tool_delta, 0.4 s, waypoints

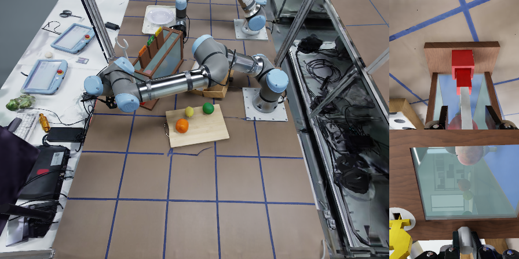R -53 917 1158, 6 -1 -100, 1 100 -1, 17. L -297 856 703, 24 79 57, -92 0 38, 46. Camera 1017, 3 87 49, 100 -4 0

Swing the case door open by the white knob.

R501497495500500499495 L500500502500500501501
